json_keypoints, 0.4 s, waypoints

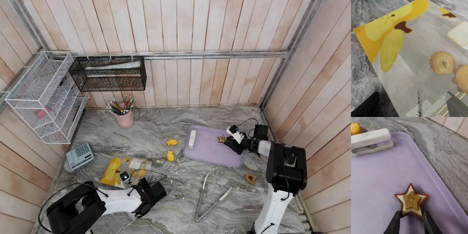R 474 -301 33, 54 64 -55, 78 -63 4, 32. L 247 193 15, 61 47 -64, 60 -80 -1, 93. Camera -61 -26 894, 64 0 -77, -2 -100 -2
{"right": {"points": [409.1, -377.0, 98.7, 453.9, -284.4, 31.7, 494.4, -316.8, 34.0]}, "left": {"points": [174.1, 136.4, 92.1, 281.2, 147.3, 14.6, 213.2, 237.8, 16.1]}}

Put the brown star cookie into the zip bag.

{"right": {"points": [408.1, -376.1, 128.4, 458.0, -283.7, 65.2, 496.3, -313.9, 70.5]}, "left": {"points": [171.0, 137.6, 86.8, 273.3, 148.4, 2.9, 205.7, 239.1, 8.6]}}
